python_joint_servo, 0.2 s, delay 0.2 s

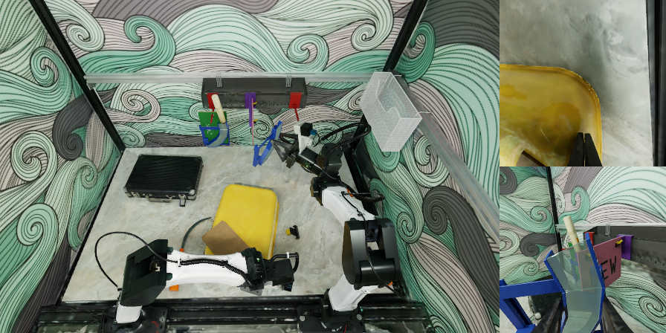R joints 4 94 63 44 -47 11, 457 -150 351, 61 78 14, 79 -61 -6, 34. L joints -80 115 86 -56 -22 27, 125 -70 60, 36 -1 -93, -89 29 -35, 0. Camera -126 -55 908, 64 0 -77, -1 -100 0
right.servo_j([0.062, 1.644, 1.092, 0.760, -0.829, 0.200])
right.gripper.move(0.034)
left.servo_j([-1.397, 2.008, 1.497, -0.977, -0.379, 0.467])
left.gripper.move(0.000)

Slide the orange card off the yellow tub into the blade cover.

right.gripper.move(0.000)
left.servo_j([-1.393, 2.019, 1.494, -0.970, -0.382, 0.480])
